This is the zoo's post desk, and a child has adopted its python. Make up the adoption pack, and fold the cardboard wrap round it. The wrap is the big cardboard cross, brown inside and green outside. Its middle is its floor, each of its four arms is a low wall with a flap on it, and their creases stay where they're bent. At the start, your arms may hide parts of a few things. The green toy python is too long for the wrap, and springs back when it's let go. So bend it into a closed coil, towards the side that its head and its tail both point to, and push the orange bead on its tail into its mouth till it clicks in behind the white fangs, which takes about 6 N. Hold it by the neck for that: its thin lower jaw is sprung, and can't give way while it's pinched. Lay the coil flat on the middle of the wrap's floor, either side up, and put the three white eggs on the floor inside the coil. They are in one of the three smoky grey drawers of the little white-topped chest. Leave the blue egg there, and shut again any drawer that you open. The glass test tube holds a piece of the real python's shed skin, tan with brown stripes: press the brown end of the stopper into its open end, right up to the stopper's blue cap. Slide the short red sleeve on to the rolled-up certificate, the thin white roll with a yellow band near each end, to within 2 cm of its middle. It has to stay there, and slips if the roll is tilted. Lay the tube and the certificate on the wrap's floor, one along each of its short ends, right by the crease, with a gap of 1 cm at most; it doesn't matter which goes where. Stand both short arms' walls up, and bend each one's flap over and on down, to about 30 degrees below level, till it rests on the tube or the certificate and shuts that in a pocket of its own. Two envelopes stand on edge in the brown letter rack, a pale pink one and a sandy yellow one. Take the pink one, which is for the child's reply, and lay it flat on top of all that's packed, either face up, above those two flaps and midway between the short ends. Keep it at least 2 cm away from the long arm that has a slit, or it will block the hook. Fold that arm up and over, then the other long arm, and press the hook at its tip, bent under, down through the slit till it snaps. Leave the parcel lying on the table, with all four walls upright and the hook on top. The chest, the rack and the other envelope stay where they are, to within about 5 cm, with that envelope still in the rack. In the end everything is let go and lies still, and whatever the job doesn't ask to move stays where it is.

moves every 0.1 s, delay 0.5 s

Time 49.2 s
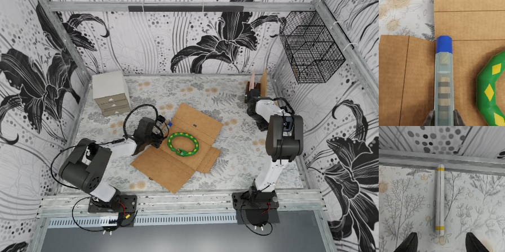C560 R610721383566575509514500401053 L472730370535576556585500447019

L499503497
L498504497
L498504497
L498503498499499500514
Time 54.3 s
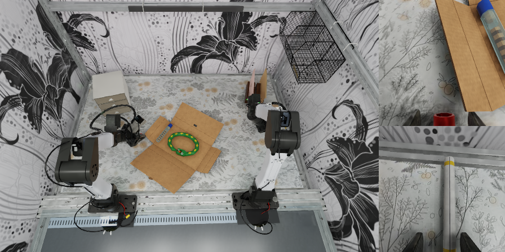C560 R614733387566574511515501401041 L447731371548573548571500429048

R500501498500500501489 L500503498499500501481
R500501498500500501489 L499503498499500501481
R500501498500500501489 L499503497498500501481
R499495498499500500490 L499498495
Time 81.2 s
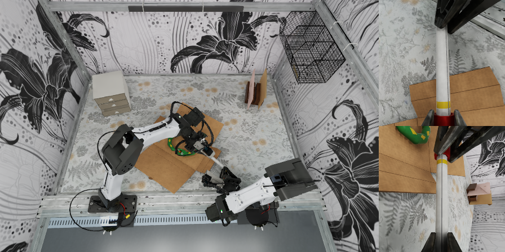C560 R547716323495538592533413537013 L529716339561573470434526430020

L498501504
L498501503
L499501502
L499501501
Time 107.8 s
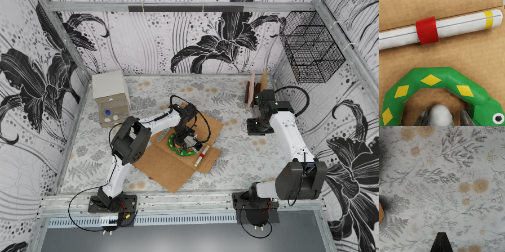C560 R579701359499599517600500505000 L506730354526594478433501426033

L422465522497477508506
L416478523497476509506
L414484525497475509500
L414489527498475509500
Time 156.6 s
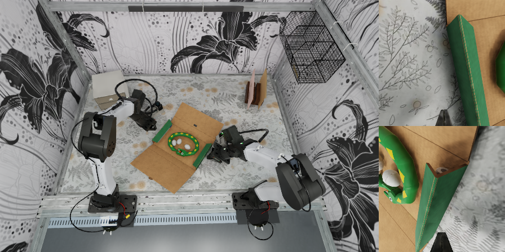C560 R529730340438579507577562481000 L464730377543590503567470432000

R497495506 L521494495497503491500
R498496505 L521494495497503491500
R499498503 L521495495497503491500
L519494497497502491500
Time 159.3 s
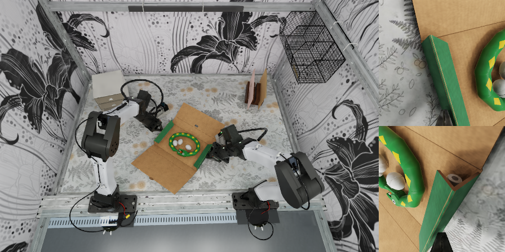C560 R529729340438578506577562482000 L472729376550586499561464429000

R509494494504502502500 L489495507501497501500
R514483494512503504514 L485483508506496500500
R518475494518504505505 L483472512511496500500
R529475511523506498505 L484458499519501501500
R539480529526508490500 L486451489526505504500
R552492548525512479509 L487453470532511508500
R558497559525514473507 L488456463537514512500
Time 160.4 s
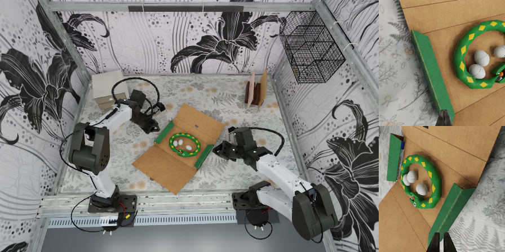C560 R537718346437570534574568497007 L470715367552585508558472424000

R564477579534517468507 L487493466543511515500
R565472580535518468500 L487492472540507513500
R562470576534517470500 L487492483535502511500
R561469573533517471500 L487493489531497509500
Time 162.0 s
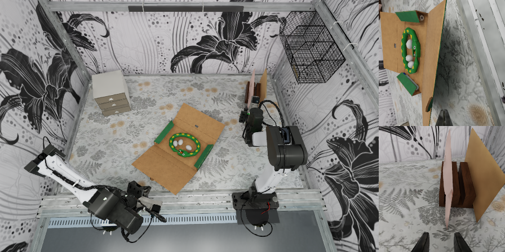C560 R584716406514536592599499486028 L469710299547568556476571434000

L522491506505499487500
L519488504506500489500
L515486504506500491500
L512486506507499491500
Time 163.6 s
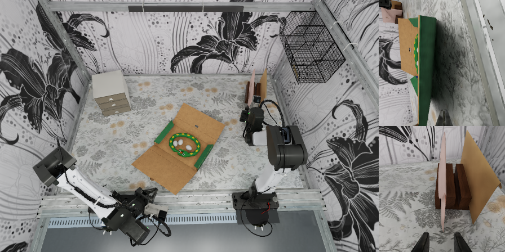C560 R586715407517535592598499483028 L474718300551551570482585451000

hold
hold
hold
R501501504
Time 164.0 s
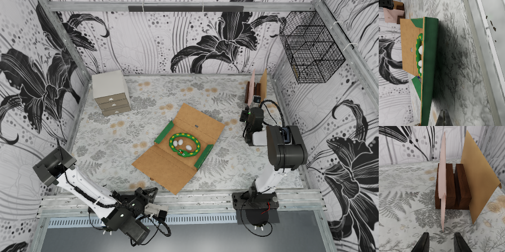C560 R586715407517535592598499483028 L475717300551550570483586451000

R502502509
R505505518501501501500
R506507524
R505508526
R504508524
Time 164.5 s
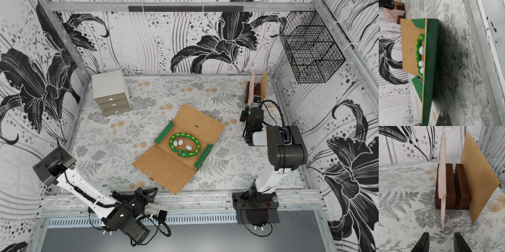C560 R586715407517535592598499483028 L475717300551550570483586451000

R502505517
R501503511
R499502504
R498501502
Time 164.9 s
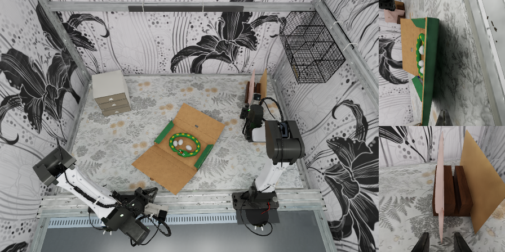C560 R588717413518535592598499481028 L475717300551550570483586451000

R498502500
R498502500
R498502500
R498502500
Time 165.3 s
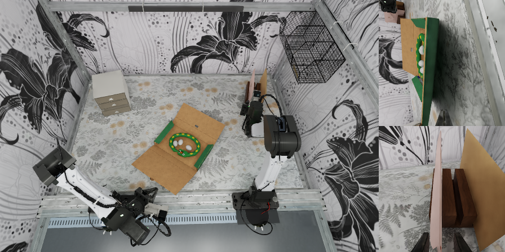C560 R589719418519534592598499480028 L475717300551550570483586451000

R499501500499499500472
R499501500500499500472
R500501500500500500490
hold
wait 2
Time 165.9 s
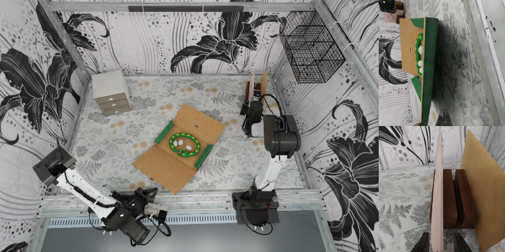C560 R589719419518534592598500481020 L475717300551550570483585451000

R500496498498500500496
R500491498
R499474497497500500496
R499458496496500500496
R493446492496498504496
R486442488496496507496
R471457473490492515496
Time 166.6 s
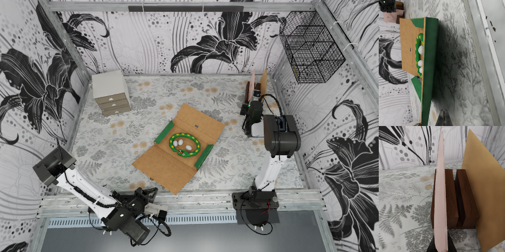C560 R589719419518534592598500481006 L475717300551550570483585451000

R458474459484488522496
R448486447480484528496
R439491442479481532496
R435495439478480535496
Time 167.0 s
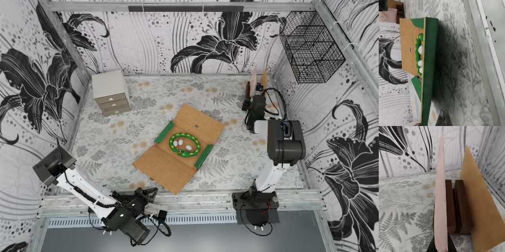C560 R589710419518536592598500481006 L475717300551550570483585451000

R433497438478480536496
R432499437478480536496
R432499436478479536496
R434501434478479536496
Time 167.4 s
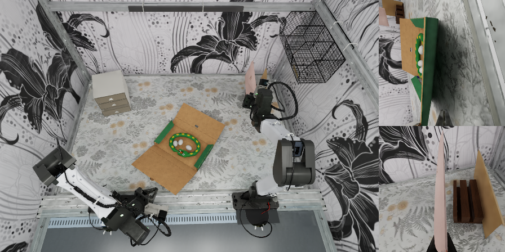C560 R582694411504542590598515489006 L475717300551550570483585451000

R435505433478479536496
R436509432478479536496
R437508434479480536496
R441512439482481534496
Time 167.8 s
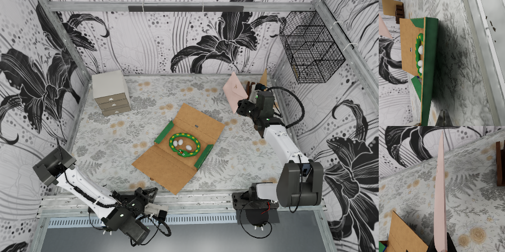C560 R562690393468554578587548503006 L475717300551550570483585451000

R445513445486482533496
R452517453489484529496
R457517460492486527496
R464512468495488524496
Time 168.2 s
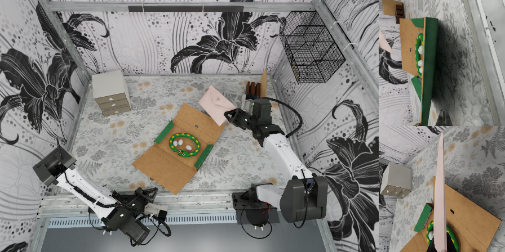C560 R547690377440552561569572506006 L475717300551550570483585451000

R468511472497489522496
R474506477499491519496
R476502479500492517496
R483497484502494514496
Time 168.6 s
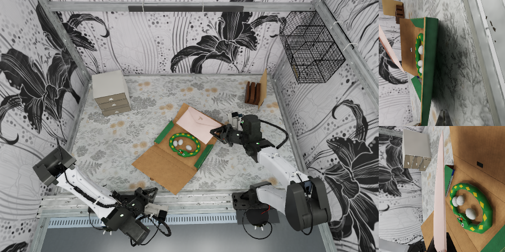C560 R529700357416539537541591497006 L475717300551550570483585451000

R488495487502495510496
R493490491504497507496
R496490492504498505496
R498493492503498503496
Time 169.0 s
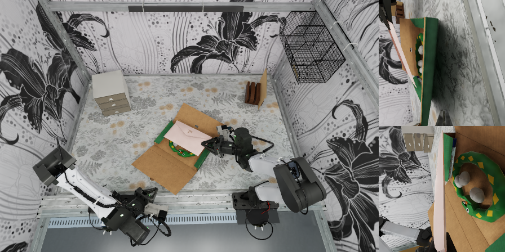C560 R520711348407528525526596488006 L475717300551550570483585451000

R499498492
R499501492
R499502492
R500502493
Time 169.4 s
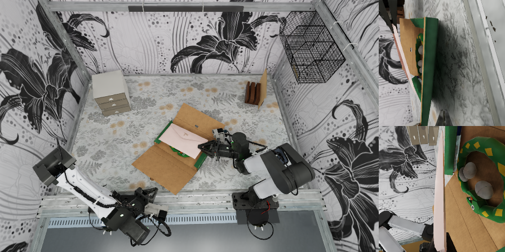C560 R517712346405521522519597487006 L475717300551550570483585451000

R500501496
R500500498
hold
hold
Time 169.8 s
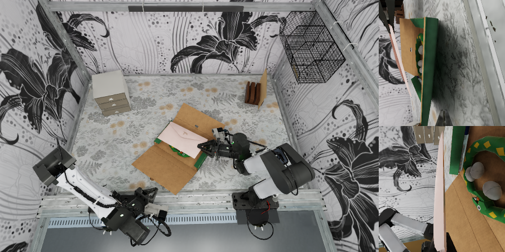C560 R517710345404518522516598490006 L475717300551550570483585451000

hold
hold
hold
R499503502
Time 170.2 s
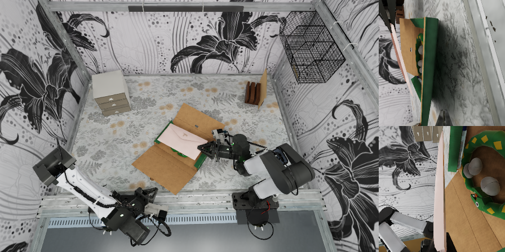C560 R517711344404519521517598490006 L475717300551550570483585451000

R497507504502500501496
R497515505
R497520505
R499515504501501501496
R499509503502501501496
R499503503501501500496
R499503502498501498496
R500503503497501496514
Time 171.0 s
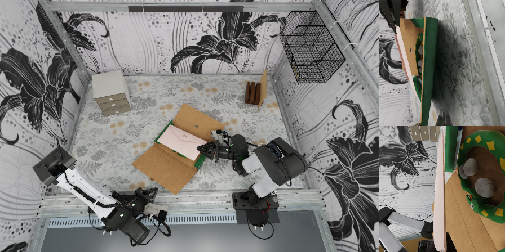C560 R516715345404519520517598489006 L475717300551550570483585451000

R499503503496502494505
R499504504495502493511
R499507505494502491505
R500512506490502487511
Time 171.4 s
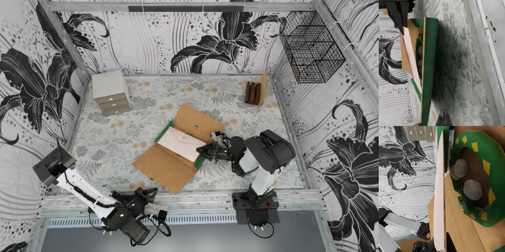C560 R516718345404519520517598489006 L475717300551550570483585451000

R501515505488502484506
R501518504485502480509
R503522502483502476506
R504526500479503472511
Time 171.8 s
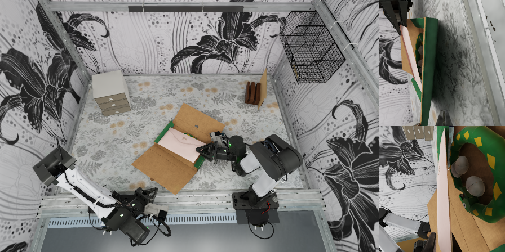C560 R515717344404522518520597487015 L475717300551550570483585451000

R506527499478503469508
R506527498476502466512
R507527497476502464508
R512524494479502469507
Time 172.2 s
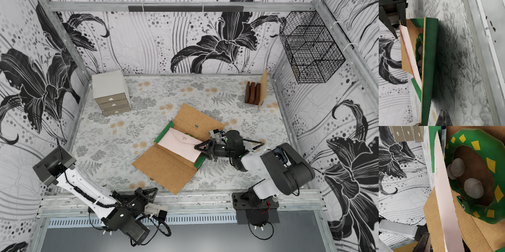C560 R514717345407534517530593481027 L475717300551550570483585451000

R518522488483502475500
R524517485487502482500
R522511487492501488500
R519500491496500492500
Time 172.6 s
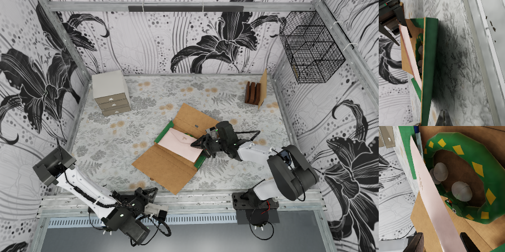C560 R511718348418557510551580468042 L475717300551550570483585451000

R517491492499500495500
R521480500504496497500
R525473508509492499500
R526469530518485501485
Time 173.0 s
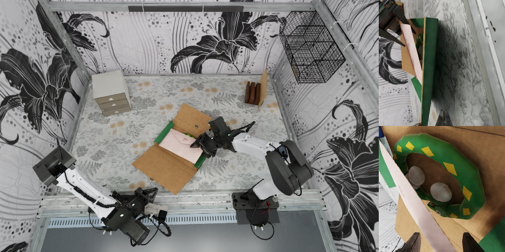C560 R513723346432573502566563458046 L475717300551550570483585451000

R524466545526479503485
R523472558532473505478
R522482562534470505486
R522493563535467505483
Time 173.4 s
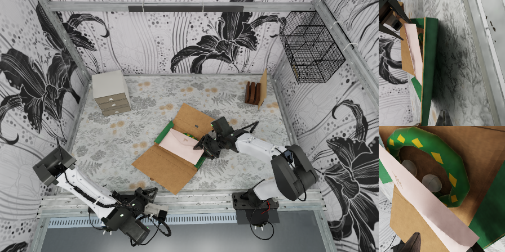C560 R518720344433575501568561460046 L475717300551550570483585451000

R521496564537466505490
R519502563538466506492
R519508562538467507500
R516520553533470507496
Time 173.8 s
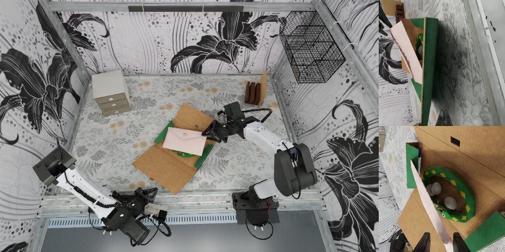C560 R525709362429569511568572488022 L475717300551550570483585451000

R514528546529473507500
R504531523517478507500
R496530505508482506500
R492521491500488504500
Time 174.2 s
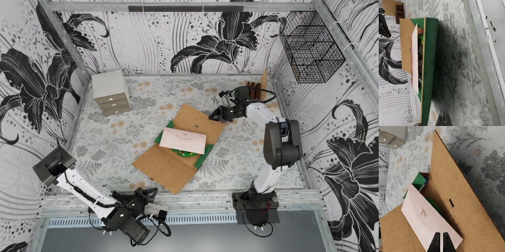C560 R532710387422561514561572533003 L475717300551550570483585451000

R492513487496492504500
R493506489495495503500
R495503491495497503500
R497504493495498503500
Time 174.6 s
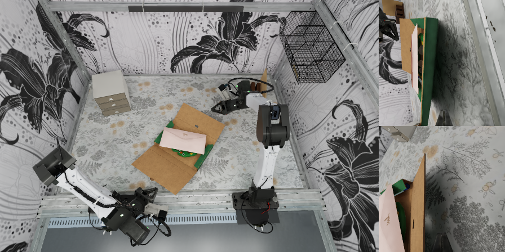C560 R535719403416554511548561563000 L475717300551550570483585451000

R499504494494499503500
R499504494494499503500
R499504494494499503500
R500503495495500502500
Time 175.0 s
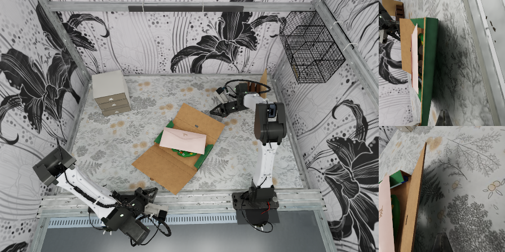C560 R534724402415552505541560569000 L475717300551550570483585451000

R500501497496500501500
hold
hold
hold
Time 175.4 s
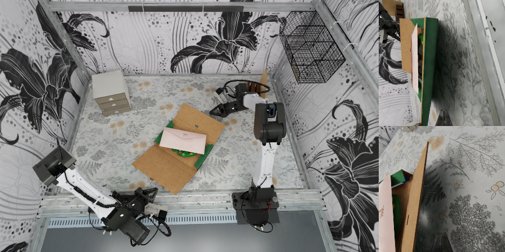C560 R534724401414551505540560570000 L475717300551550570483585451000

hold
hold
hold
R498493502 L496496499
